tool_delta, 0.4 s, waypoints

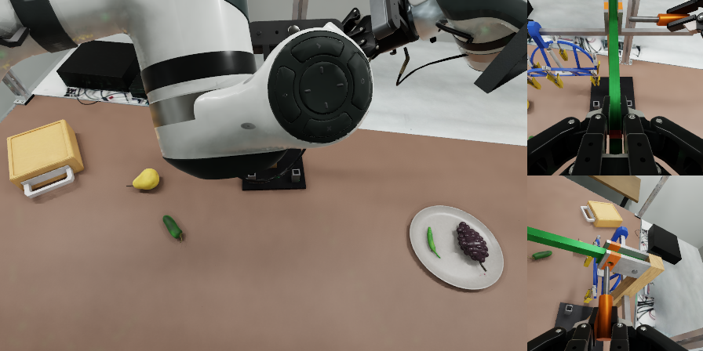R 128 353 545, -73 63 27, -3 -43 90, 17. L 37 354 405, 0 68 74, 100 -2 1, 13. Camera 839, 0 82 57, 100 0 0

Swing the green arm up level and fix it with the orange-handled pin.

R496504501500497502483 L506498491501501501487
